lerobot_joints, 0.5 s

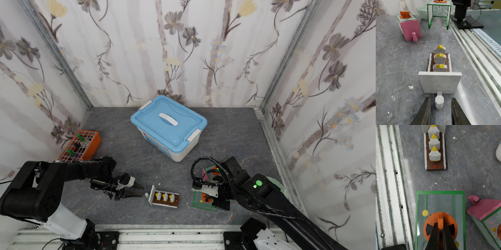R joints 35 52 43 -56 -19 -40, 136 -141 144, 13 50 -86, 98 -20 3, 6. L joints -4 97 35 -43 69 106, 175 139 70, -15 -92 -35, -99 16 1, 28. Camera -57 -60 803, 63 -1 -77, 0 -100 1
{"right_j1.pos": 35.4, "right_j2.pos": 52.5, "right_j3.pos": 43.2, "right_j4.pos": -56.2, "right_j5.pos": -19.2, "right_j6.pos": -39.5, "right_grip.pos": 6, "left_j1.pos": -4.3, "left_j2.pos": 97.0, "left_j3.pos": 34.9, "left_j4.pos": -43.4, "left_j5.pos": 69.0, "left_j6.pos": 106.0, "left_grip.pos": 30}

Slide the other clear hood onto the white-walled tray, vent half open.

{"right_j1.pos": 38.4, "right_j2.pos": 57.3, "right_j3.pos": 38.2, "right_j4.pos": -46.2, "right_j5.pos": -20.5, "right_j6.pos": -37.8, "right_grip.pos": 0, "left_j1.pos": -4.3, "left_j2.pos": 97.0, "left_j3.pos": 34.9, "left_j4.pos": -43.4, "left_j5.pos": 69.0, "left_j6.pos": 106.1, "left_grip.pos": 30}
